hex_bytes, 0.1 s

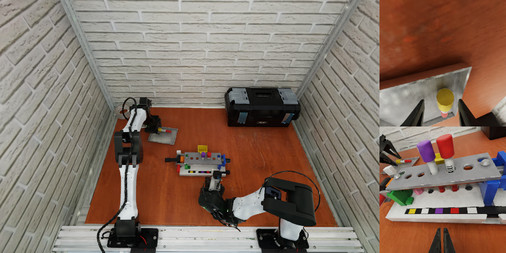R 89 843 354, -18 38 91, 97 24 9, 3. L -177 869 671, 33 92 23, 17 -30 94, 41. Camera 895, 1 78 62, 100 -1 0

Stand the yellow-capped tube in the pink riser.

800800800800800800F7F7FF7FF7FB8008008008F2
